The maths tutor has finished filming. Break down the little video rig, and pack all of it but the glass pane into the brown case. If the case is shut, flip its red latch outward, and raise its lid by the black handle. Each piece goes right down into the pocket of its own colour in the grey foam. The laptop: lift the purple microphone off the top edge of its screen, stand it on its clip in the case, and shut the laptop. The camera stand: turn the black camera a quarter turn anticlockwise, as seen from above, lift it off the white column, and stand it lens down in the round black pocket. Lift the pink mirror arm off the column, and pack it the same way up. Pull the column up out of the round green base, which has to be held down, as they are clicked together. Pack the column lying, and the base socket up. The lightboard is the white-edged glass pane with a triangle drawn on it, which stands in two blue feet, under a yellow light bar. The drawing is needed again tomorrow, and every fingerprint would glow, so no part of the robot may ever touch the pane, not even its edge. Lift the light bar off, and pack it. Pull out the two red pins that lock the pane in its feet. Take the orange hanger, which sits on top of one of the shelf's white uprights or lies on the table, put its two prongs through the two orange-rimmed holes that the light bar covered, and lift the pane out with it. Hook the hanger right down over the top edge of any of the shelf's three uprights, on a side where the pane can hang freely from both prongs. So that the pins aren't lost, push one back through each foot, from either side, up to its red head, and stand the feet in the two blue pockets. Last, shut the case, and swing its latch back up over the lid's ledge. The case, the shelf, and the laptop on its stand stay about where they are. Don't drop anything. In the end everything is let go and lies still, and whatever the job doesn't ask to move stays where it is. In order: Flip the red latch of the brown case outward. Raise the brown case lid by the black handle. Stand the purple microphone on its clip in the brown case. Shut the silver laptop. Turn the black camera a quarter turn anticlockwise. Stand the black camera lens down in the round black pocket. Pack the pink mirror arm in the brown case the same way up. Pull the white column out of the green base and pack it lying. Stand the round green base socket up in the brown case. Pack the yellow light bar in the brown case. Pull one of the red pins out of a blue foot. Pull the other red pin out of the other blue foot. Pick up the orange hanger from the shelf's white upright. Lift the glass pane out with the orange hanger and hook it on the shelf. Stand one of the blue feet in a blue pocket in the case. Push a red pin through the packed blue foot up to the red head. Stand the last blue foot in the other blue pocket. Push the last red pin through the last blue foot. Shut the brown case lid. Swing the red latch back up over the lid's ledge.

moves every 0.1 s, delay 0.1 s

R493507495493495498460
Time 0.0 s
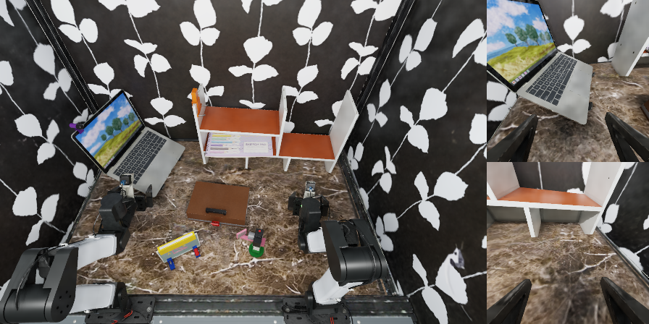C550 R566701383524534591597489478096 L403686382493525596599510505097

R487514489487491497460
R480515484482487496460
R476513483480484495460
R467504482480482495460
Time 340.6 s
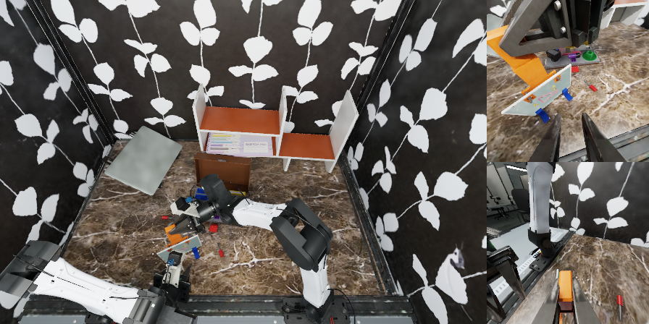C550 R444675332412519456456504590016 L458691313521550584597501476031

R498465501502499503490
R498473500
R498481500
R498487500
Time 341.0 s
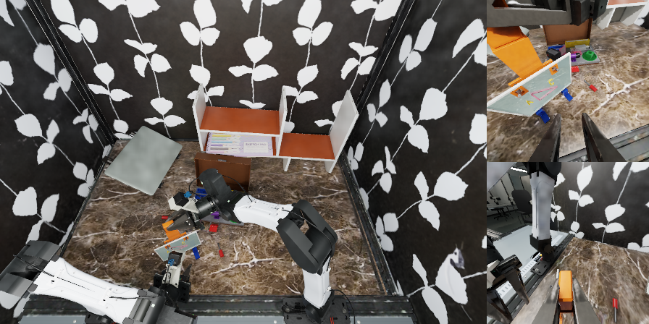C550 R444668332412519456456503590016 L458691313521550584597501476031

R498488501
R498487501
R497487501
R498488501
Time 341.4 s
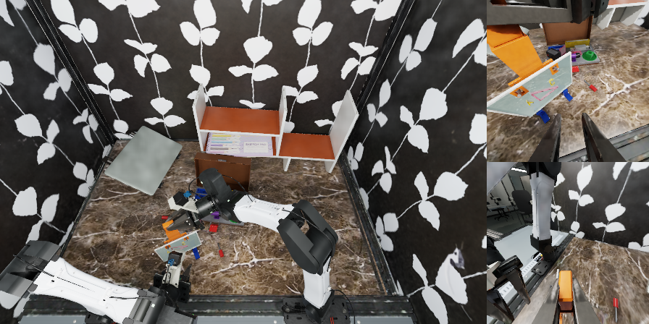C550 R444668332412519456456503590016 L458691313521550584597501476031

R499492500
R500496499
R501498498
R501498498
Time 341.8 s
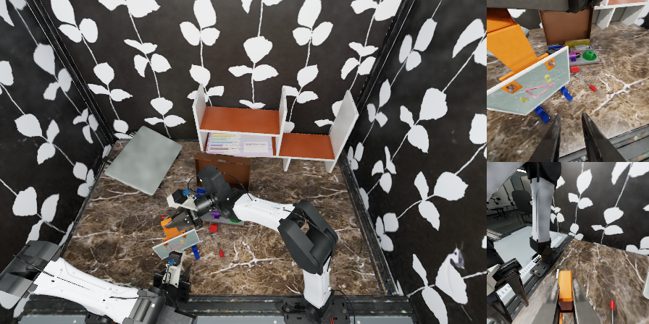C550 R443666333412518457456502590016 L458691313521550584597501476031

R501498499
R501498499
R500499499
hold
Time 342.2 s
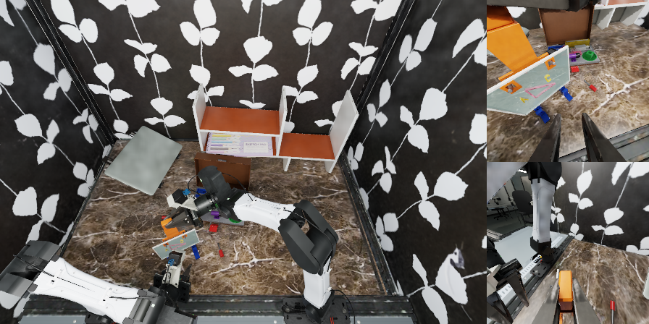C550 R443665332412518456456502590016 L458691313521550584597501476031

hold
hold
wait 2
R498491504499501498490
R497482509497502497490
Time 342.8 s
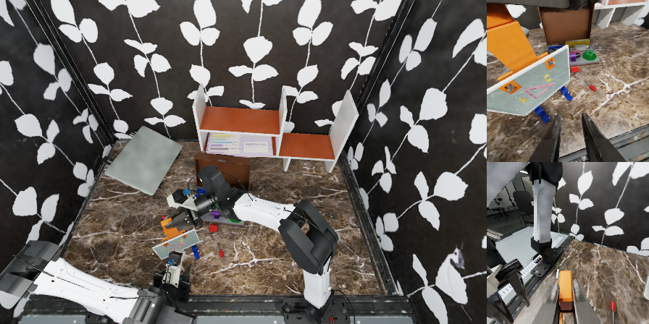C550 R443665332412518456455502589016 L458691313521550584597501476031

R503471514498507497490
R511469517499511498490
R512482512498510497490
R521485516498514497490
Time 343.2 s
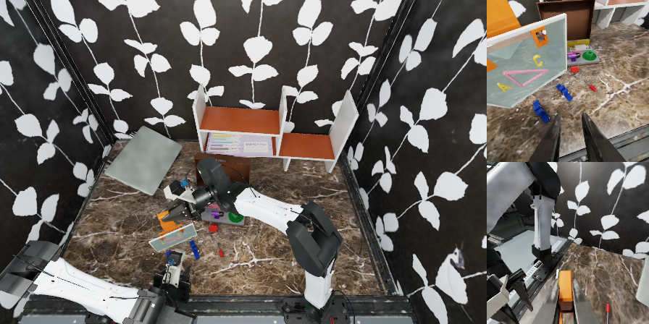C550 R444654333411517458458501591016 L458691313521550584597501476031

R528491517498517496490
R529498517497517495490
R533498518497518495490
R534498519497518495490
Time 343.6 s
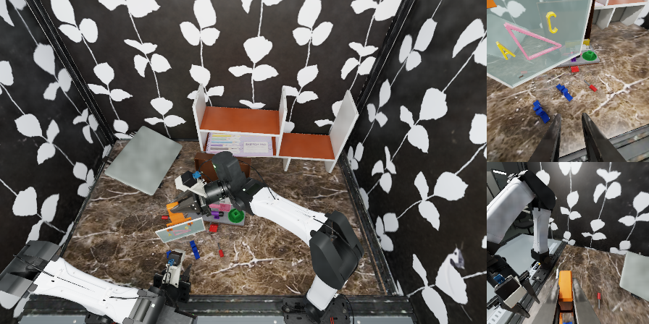C550 R452646336406516469469500595016 L458691313521550584597501476031

R530505518496517495490
R532503520496517495490
R533503521496518495490
R530506521496516495490
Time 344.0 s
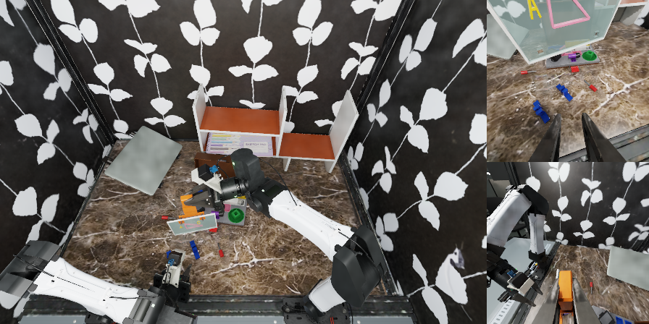C550 R462640339403516482482501598016 L458691313521550584597501476031

R532505521496517496490
R534504523496517496490
R530508522496516496490
R532506523496516496490
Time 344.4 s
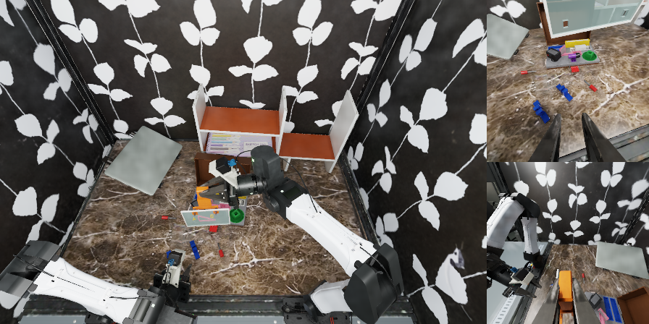C550 R473635343401516495495501600016 L458691313521550584597501476031

R534506523496517496490
R531509523495516496490
R533508524496516496490
R534507525496516496490
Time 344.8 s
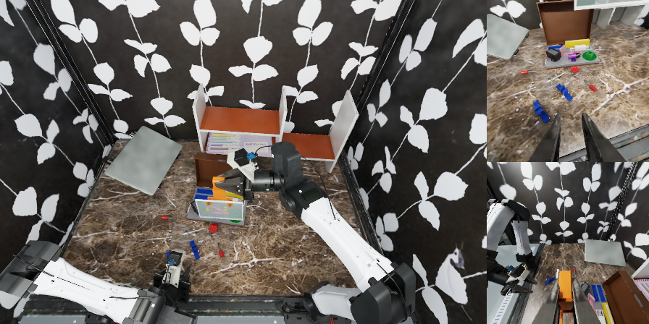C550 R483630347402516508509500600016 L458691313521550584597501476031

R530509525495515496490
R532505526497515497490
R534501526498515498490
R532498525499515498490
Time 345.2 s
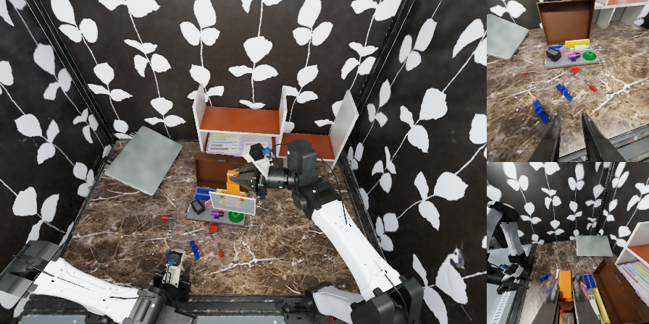C550 R493630353404518521522503598016 L458691313521550584597501476031

R533494525500514499490 L497504499494498500514
R534492525500514499490 L494507498488496501514
R532495525500514499490 L494508498486495501508
R533496525500514499490 L493507498484494501500
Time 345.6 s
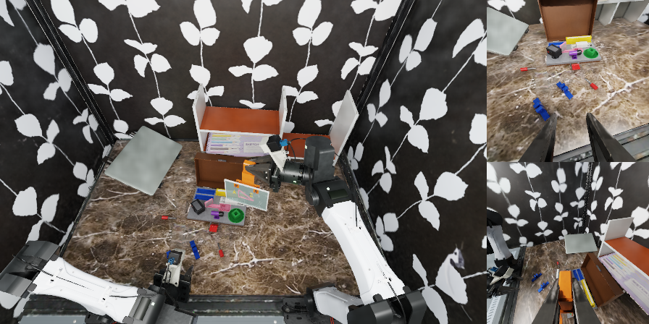C550 R504626359408518535536503593016 L458692312519555582598499478044

R534496525500514499490 L491508498483494502500
R533496525499513499490 L491507498484495503500
R534495526499513499490 L490506499484495502500
R535497528499514499490 L490505500483495502500
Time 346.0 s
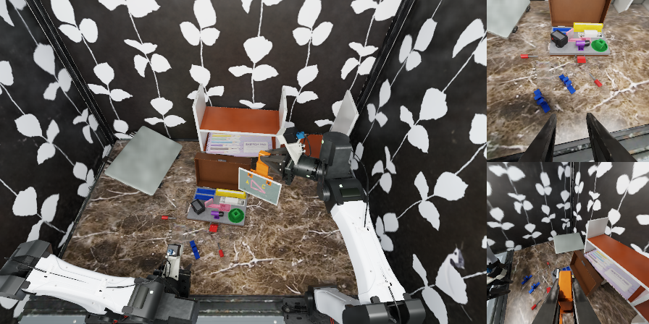C550 R515622365413517547548502588016 L456694313513566574599495487044

R533501528498513499490 L491505500485496502500
R534504531497513499490 L491504499484496501500
R537504533496514499490 L491505499483496501500
R535504532497514499490 L491504499484496501500
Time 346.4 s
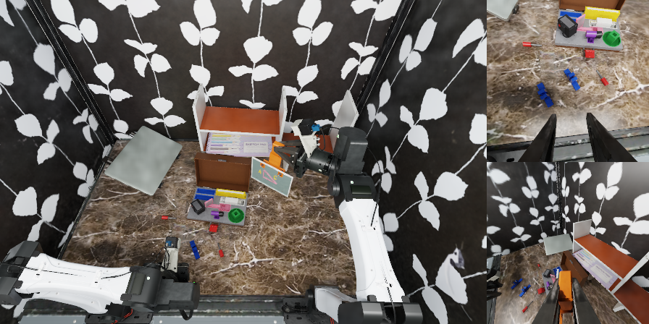C550 R524618370419516557558501582016 L453695315508576564600493496044

R537504533497515499490 L491504499484496500500
R539504534497516499490 L491504499483496500500
R538504534497516499490 L492504499484496500500
R541505536497517499490 L493503499484497499500
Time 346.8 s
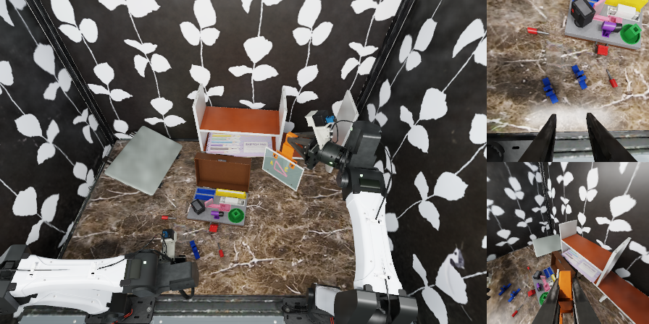C550 R534616377427516566567500574016 L450696317503585553599492506044

R543505537497517500490 L493504499483496499500
R541506535497517500490 L493504499485497498500
R542506536497517500490 L494504499484497498500
R544504537497518499490 L494505498483496498500
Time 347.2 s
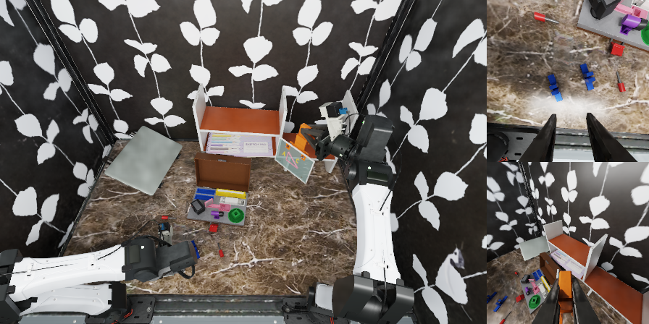C550 R544614384436517575576501565016 L447697318500591540598492516044

R543502536498517499490 L495503499485496497500
R545504536498518499490 L496505499484496497500
R546507537497519500490 L495506499484496497500
R544508535497518500490 L496506499485496497500
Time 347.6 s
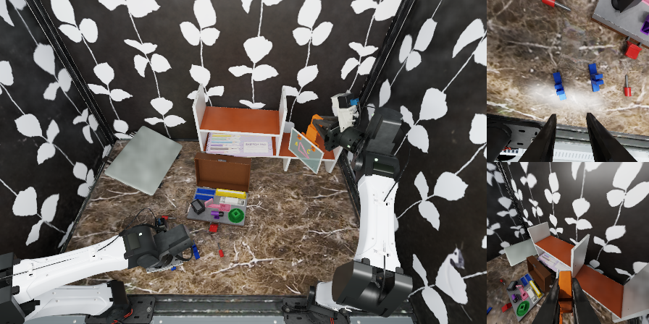C550 R554612391446517582584501555016 L444699320499596527596493526044

R546507537497519500490 L497506498485496497500
R548506537498520500490 L497507499484495497500
R546506535498519500490 L498506499485495497500
R548507536498520500490 L497508501486494498500
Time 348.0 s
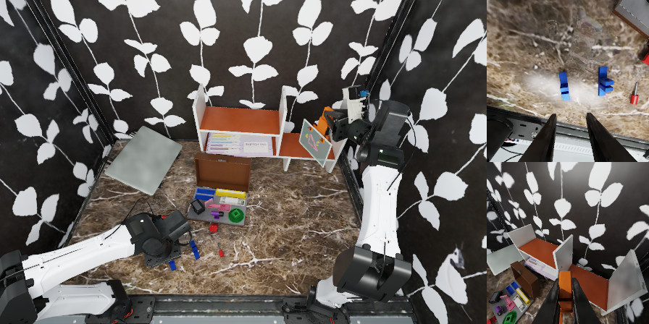C550 R564611399458518589590502543016 L442701322499599514593496536044

R550507537498521499490 L496508502487494498500
R547507535498520499490 L495507503489494499500
R548507536498520499490 L498504500492497498500
R549508538498520500490 L501500497495500498500
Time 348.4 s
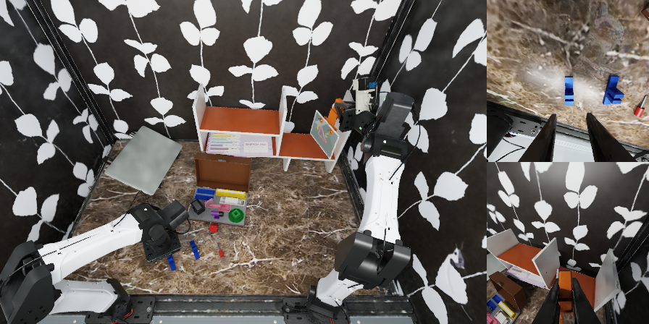C550 R574609407471518594596502529016 L439704324498600502589501545044

R543509533498517500490 L502499496497501498500
R545511533497519500490 L502499496498501499500
R545513532497520500490 L501499496
R545511532497520500490 L501499496
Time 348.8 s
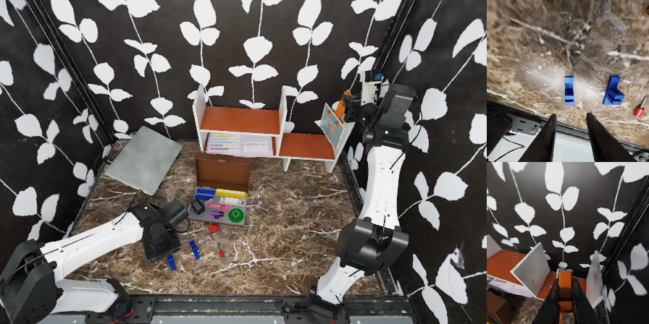C550 R582608415482519597598502518016 L439704324498600501589501546044

R537513525497517500490 L501499497
R533513523497515500490 L501499498
R529512522498513500490
R527510522499512499490
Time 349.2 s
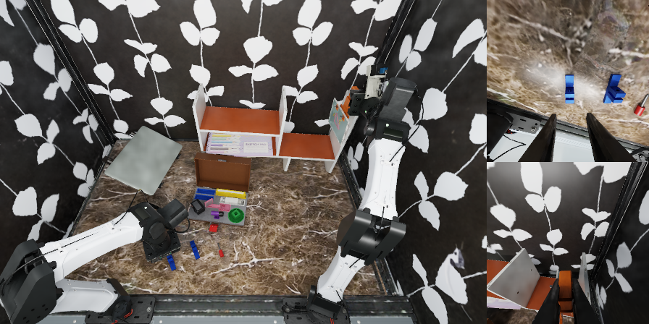C550 R589607420493519598600502507016 L440704324499600499589501545044

R526512521499511499490
R525513520499510500490
R523513519499510500490
R522512518499509500490
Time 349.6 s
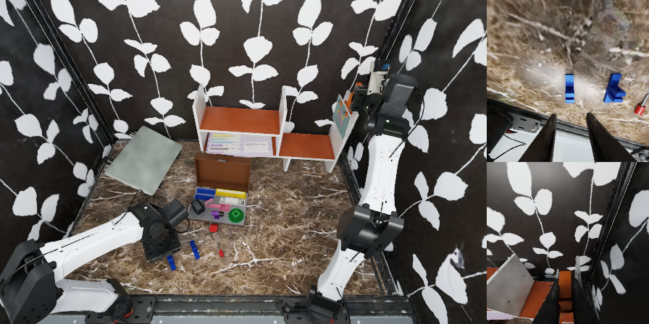C550 R593606423499519598600502501016 L440704323499600499589501545044

R521511518499509499490
R520511518499508499490
R518513516499507499490
R516515514498506500490
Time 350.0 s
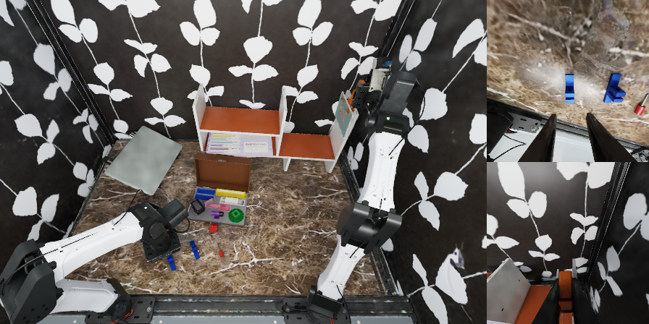C550 R595605425502518598600501498016 L440704323499600499589501545044

R514516512498506500490
R514514512499506500490
R514514512499506499490
R514514512499505499490
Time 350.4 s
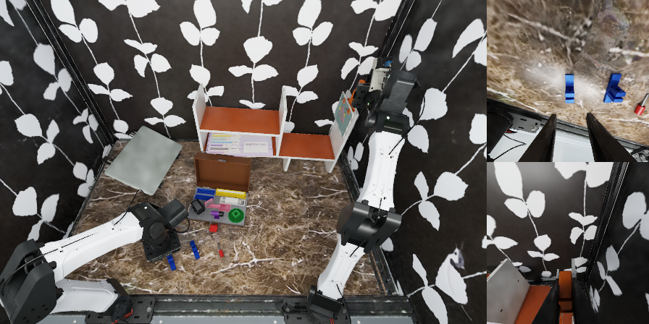C550 R595605426503519598600502497016 L440704323499600499589501545044

R512513511499504499490
R509509509500503499490
R505502504
R502496500
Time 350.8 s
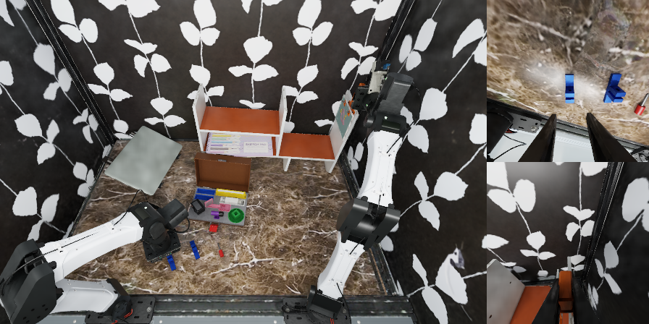C550 R598610429507521598600502493016 L440704323499600499589501545044

R500496499
R499498498
R499498498
R499498497
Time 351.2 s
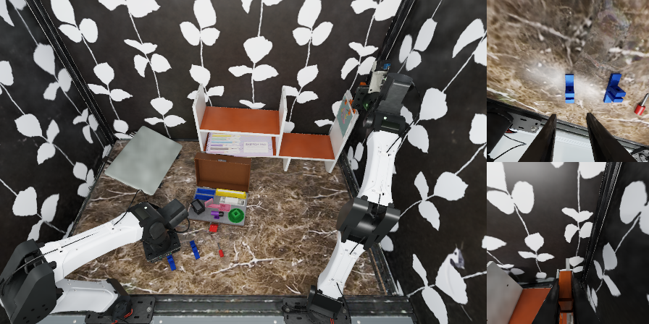C550 R599610429508520598600501492016 L440704323499600499589501545044

R498497497
R499497497
R498495497
R498495497
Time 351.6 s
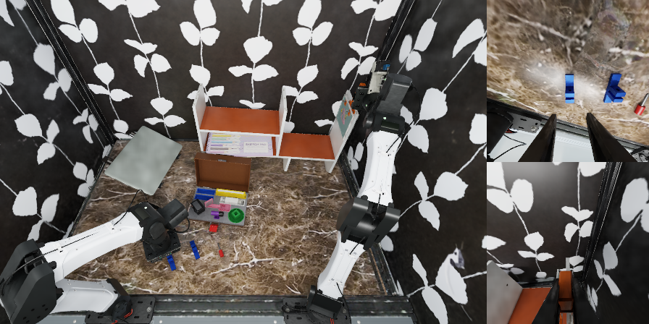C550 R599610429508520598600501492016 L440704323499600499589501545044

R498495497
R499495497
R499495497
R499495497
R499496497
R499497498
R500498499
hold
R500502501
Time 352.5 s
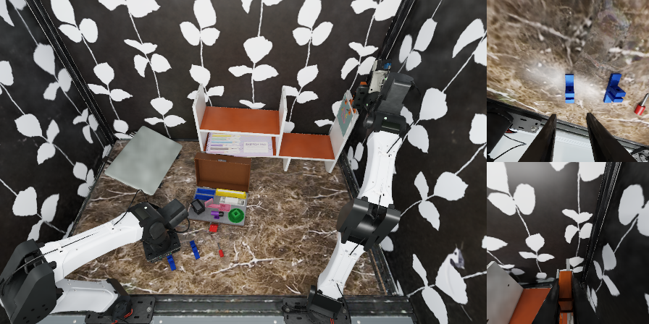C550 R599609429508519598600501492016 L440704323499600499589501545044

R500502501
R502506504
R502510508
R502510508
R503513510
R504515512499500501490
R504518513
R504519513
R505522513
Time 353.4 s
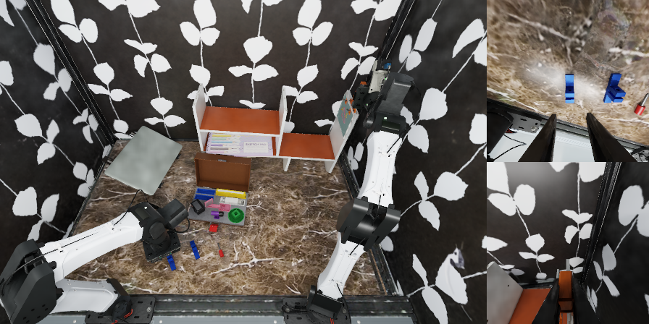C550 R599608429508518598600501492016 L440704323499600499589501545044

R505525513
R505525512
R504519510
R504511508
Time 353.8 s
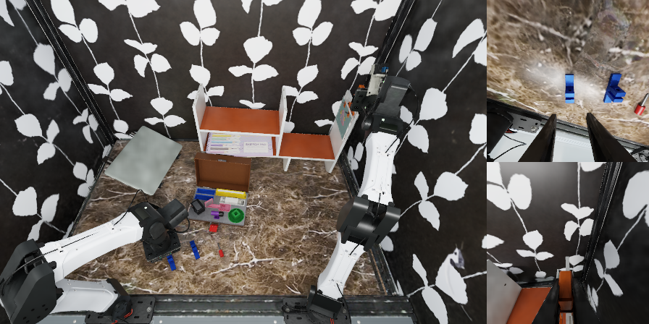C550 R599613430508521598600501492016 L440704323499600499589501545044

R503507507
R502507506
R502508506
R502509506
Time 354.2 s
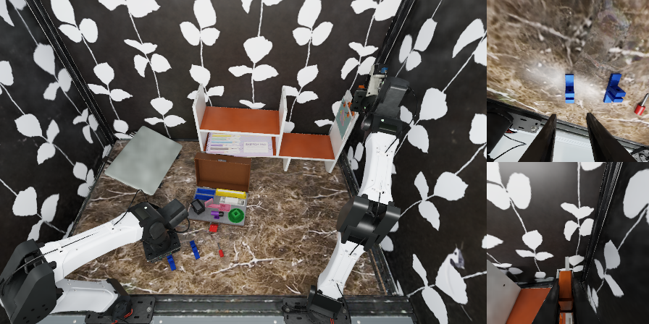C550 R600613431508520598600501492016 L440704323499600499589501545044

R502508505
R501506504
R501506504
R501505503
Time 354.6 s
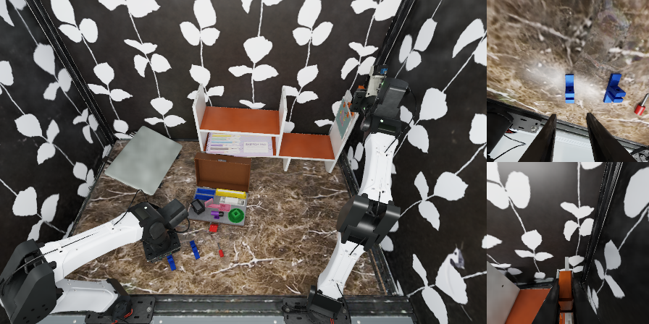C550 R600614431508519598600501492016 L440704323499600499589501545044

R501505503
R501506503
R501506503
R501505502
R500503501
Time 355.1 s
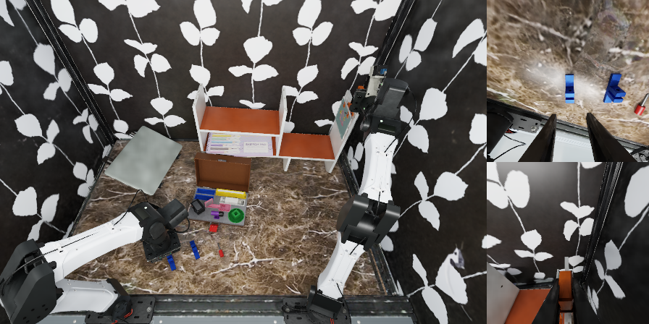C550 R600615432508519598600501492016 L440704323499600499589501545044

hold
hold
hold
R500505500
R500511501
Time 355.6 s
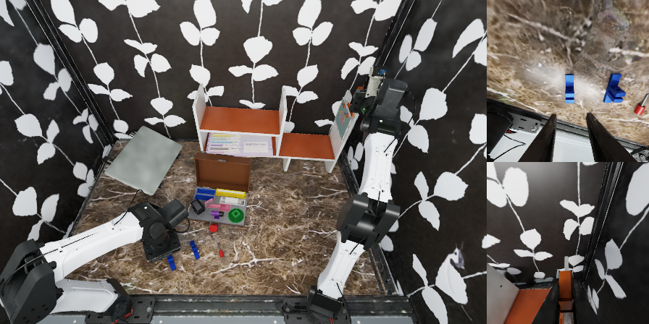C550 R600615432508520598600501492016 L440704323499600499589501545044

R500515501
R500511499
R499500496504500499490
R498502493
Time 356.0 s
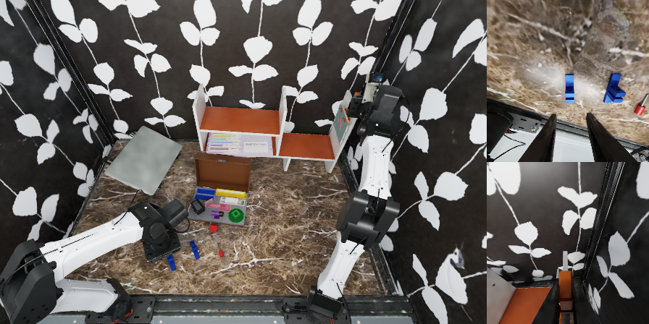C550 R601622434507521598600501492016 L440704323499600499589501545044

R498503492
R498506492
R498509493497500501490
R497510493496500502490
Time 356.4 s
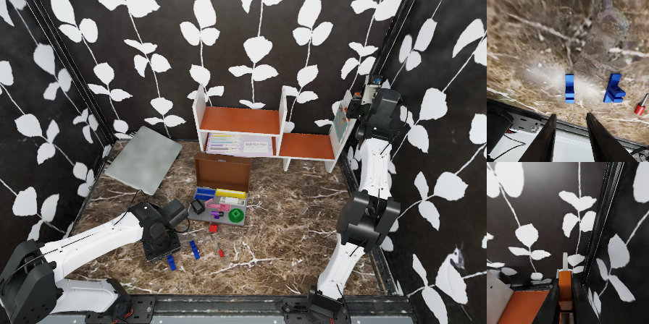C550 R601622434508516598600500492016 L440704323499600499589501545044

R497512493496500502490
R498516493495500502490
R498517493495500502490
R498517494494500502490
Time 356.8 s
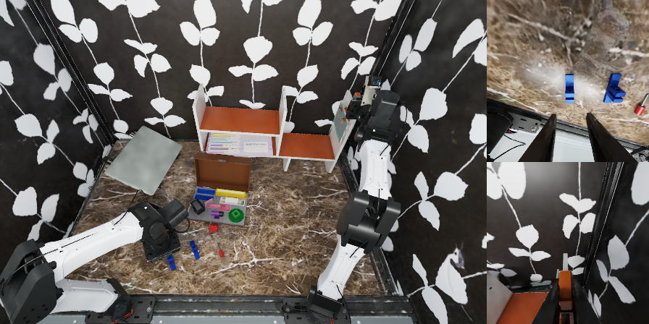C550 R601622434508514599600500492016 L440704323499600499589501545044

R498517494493500503490
R498517494492500503490
R498517494492500503490
R498517494492500503490
R498517494492500503490
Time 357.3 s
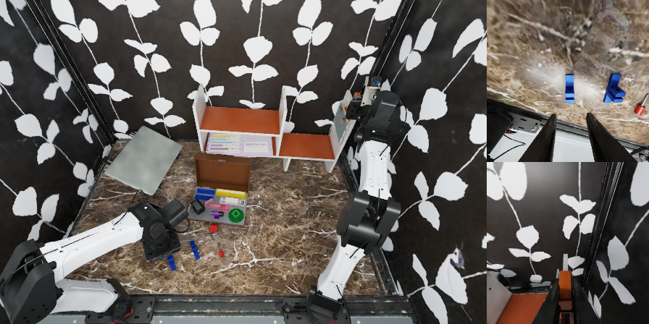C550 R601622434508513599600499492016 L440704323499600499589501545044

R499517495492500503490
R499516496493500503490
R500516498494500502490
R500516499494500502490
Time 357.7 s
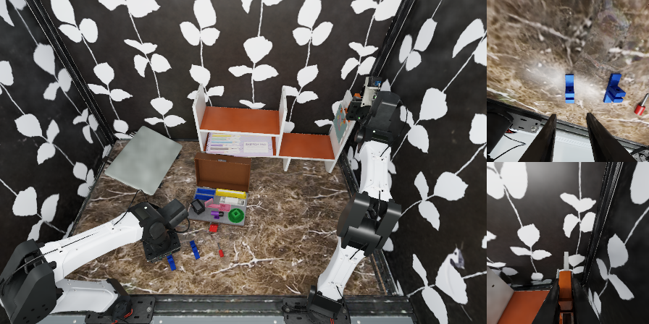C550 R600622433508515599600500492016 L440704323499600499589501545044

R501515501495500502490
R501515501495500502490
R501513501496500502490
R501508501498500501525
R500502500499500500525
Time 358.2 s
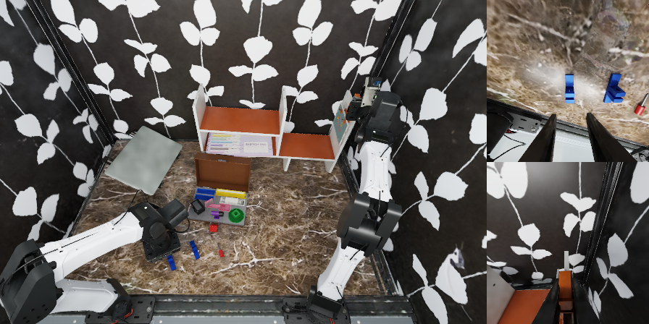C550 R600623432508516598600500492017 L440704323499600499589501545044

R501502500499500500521
R501483502506500498500
R502474504510500497500
R502472504511500496500
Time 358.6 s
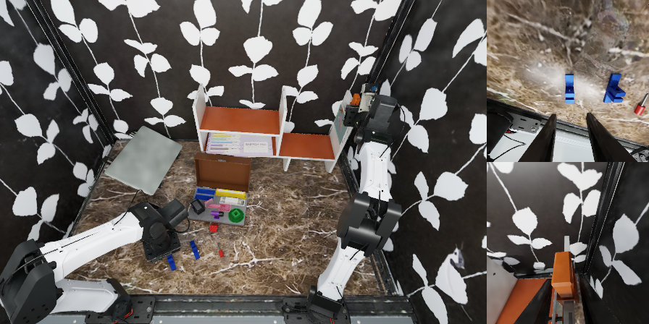C550 R599631431507526596600503492039 L440704323499600499589501545044

R502471504511500496500
R502471504511500496500
R502472504511500496500
R502473504511500496500
R502475504509500496500
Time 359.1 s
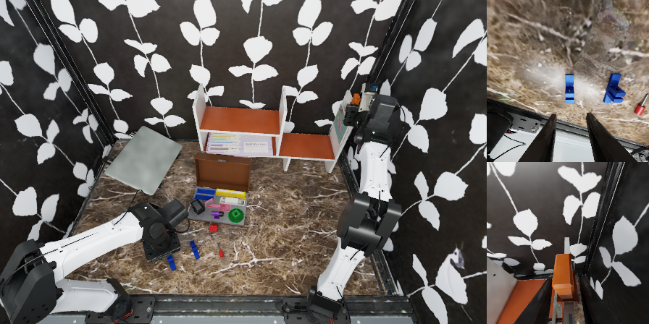C550 R599629431507524597600503492039 L440704323499600499589501545044

R502480502507500497500
R501485502505500498500
R501494501
hold
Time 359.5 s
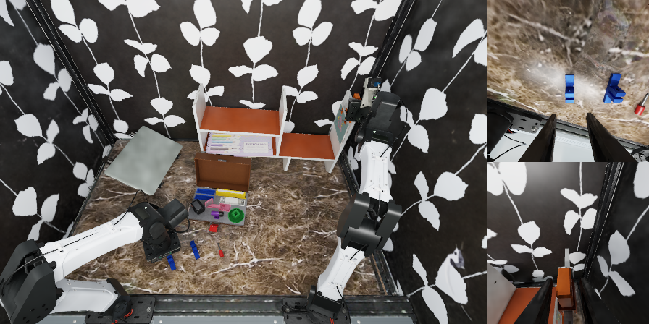C550 R600623432507517598600501493039 L440704323499600499589501545044

R501503501
R501504501
R501504500
R500504501
R500504501
R500504501
R500504501
R500503501
R500503501
R500503500
